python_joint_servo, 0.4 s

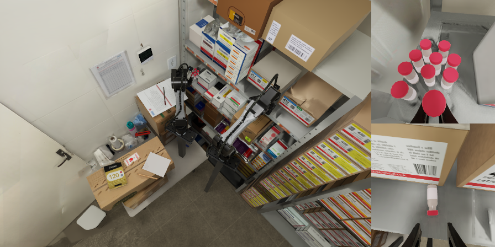R joints -15 67 98 -78 -5 -7, 255 -219 393, 68 -9 -73, -12 -99 2, 35. L joints 35 120 47 34 30 23, 420 356 27, 84 -2 -54, -4 -100 -3, 14. Camera -493 -194 1407, 37 24 -90, 55 -84 0
right.servo_j([-0.266, 1.167, 1.702, -1.357, -0.085, -0.122])
right.gripper.move(0.035)
left.servo_j([0.608, 2.092, 0.825, 0.593, 0.521, 0.407])
left.gripper.move(0.014)

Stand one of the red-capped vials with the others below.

right.servo_j([-0.257, 1.230, 1.696, -1.360, -0.085, -0.124])
right.gripper.move(0.031)
left.servo_j([0.602, 2.137, 0.853, 0.584, 0.528, 0.410])
left.gripper.move(0.009)
